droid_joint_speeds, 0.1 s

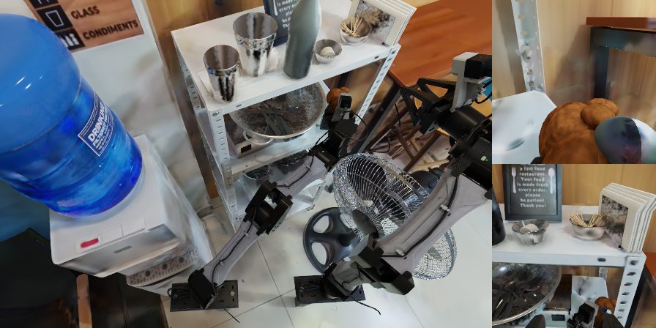R joints -48 88 126 -56 -72 -18, 315 -308 37, 91 41 -9, 41 -91 0, 42. L joints -49 154 141 14 -38 -1, 551 -280 -275, 98 -20 1, -20 -98 1, 45. Camera -83 47 458, 50 0 -87, -5 -100 -2

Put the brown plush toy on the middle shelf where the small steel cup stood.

[0.00, 0.00, 0.00, 0.00, 0.00, 0.00, 0.54, 0.00, 0.00, -0.02, 0.02, 0.00, 0.00, 0.53]
